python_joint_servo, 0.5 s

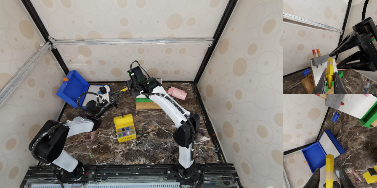R joints 39 109 116 -50 4 93, 414 6 307, 61 39 -69, -57 -38 -73, 34. L joints -24 93 40 67 21 -16, 385 64 296, 68 -70 23, -74 -65 18, 13. Camera -127 -55 897, 64 -1 -77, -1 -100 0
right.servo_j([0.676, 1.904, 2.024, -0.881, 0.076, 1.623])
right.gripper.move(0.034)
left.servo_j([-0.425, 1.617, 0.690, 1.167, 0.368, -0.274])
left.gripper.move(0.013)

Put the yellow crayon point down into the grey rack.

right.servo_j([0.671, 1.951, 2.024, -0.828, 0.081, 1.621])
left.gripper.move(0.000)
